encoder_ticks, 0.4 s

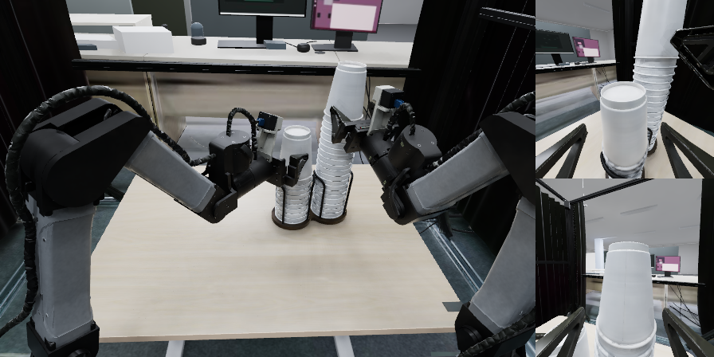R joints 18 93 35 81 0 1, 416 -178 311, 88 28 38, 31 -95 -2, 93. L joints -41 107 53 54 0 -1, 403 -37 217, 76 -65 -1, -65 -76 1, 93. Camera -236 35 571, 83 -4 -56, -4 -100 2
2250,3105,2441,2969,2052,2062,93,1583,3270,2651,2657,2045,2041,93

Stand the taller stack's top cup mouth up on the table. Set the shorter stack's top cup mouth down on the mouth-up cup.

2244,3172,2506,2997,2048,2069,93,1583,3313,2724,2625,2046,2038,93
